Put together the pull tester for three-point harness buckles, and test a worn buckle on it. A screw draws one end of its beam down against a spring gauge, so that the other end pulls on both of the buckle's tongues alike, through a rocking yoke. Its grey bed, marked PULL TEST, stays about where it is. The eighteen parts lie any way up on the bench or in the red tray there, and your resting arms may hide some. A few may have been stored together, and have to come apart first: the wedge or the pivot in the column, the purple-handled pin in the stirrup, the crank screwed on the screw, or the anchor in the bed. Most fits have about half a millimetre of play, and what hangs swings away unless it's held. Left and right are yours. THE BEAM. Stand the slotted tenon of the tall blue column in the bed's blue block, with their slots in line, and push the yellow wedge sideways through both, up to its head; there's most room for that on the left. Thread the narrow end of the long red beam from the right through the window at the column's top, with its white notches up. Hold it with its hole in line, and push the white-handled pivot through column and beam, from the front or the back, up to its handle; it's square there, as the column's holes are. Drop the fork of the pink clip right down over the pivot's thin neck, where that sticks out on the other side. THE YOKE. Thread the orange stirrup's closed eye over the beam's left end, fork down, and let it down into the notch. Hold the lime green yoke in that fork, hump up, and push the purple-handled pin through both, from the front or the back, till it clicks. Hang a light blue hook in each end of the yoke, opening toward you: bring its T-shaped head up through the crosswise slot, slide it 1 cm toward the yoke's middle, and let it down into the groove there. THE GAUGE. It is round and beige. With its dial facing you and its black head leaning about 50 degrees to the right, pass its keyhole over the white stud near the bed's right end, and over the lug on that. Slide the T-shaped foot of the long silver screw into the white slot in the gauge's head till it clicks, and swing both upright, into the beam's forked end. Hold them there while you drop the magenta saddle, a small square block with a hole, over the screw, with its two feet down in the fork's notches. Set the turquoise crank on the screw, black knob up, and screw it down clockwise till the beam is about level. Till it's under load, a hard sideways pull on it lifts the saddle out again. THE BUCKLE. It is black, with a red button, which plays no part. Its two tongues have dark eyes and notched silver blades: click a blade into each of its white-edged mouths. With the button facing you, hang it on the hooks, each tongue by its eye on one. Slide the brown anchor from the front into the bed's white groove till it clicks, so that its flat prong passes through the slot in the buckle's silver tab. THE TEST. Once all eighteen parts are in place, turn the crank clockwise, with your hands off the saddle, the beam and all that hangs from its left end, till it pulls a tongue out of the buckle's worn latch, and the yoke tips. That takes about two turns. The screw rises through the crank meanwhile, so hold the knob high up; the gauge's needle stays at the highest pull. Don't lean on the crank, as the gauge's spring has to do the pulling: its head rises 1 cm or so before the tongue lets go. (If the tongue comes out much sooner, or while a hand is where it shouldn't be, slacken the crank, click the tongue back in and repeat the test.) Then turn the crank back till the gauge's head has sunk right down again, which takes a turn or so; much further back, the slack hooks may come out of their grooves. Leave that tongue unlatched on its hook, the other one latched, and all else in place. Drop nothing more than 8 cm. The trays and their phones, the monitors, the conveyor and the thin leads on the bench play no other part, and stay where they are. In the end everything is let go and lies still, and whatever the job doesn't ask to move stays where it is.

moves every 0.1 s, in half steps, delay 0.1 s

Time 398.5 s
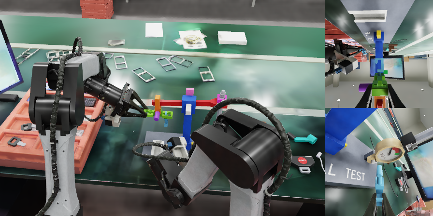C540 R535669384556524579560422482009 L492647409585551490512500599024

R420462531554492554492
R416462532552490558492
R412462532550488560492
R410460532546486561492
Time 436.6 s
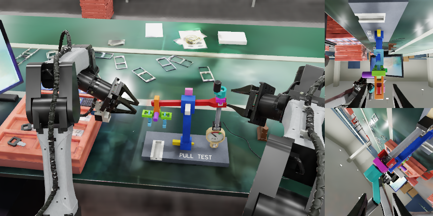C540 R549617392438536570476576440038 L485642410585551489512501599038

R517498459486516443500
R507500458490510441500
R501500458492506441500
R499498462496502440500
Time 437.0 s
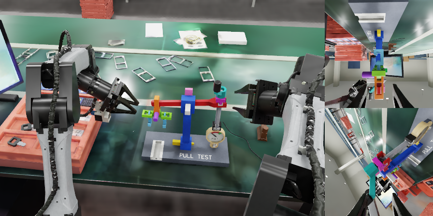C540 R550616387453552571494579439038 L485642410585551489512501599038

R500494468500498440500
R500490474504494440500
R502488476506492440500
R501486482508488442500
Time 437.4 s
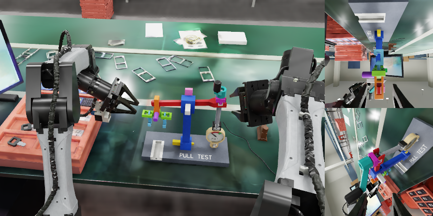C540 R547616384464562570519578441038 L485642410585551489512501599038

R503482484510486443500
R505480488512484443500
R503478490512484443500
R502476494514482443500
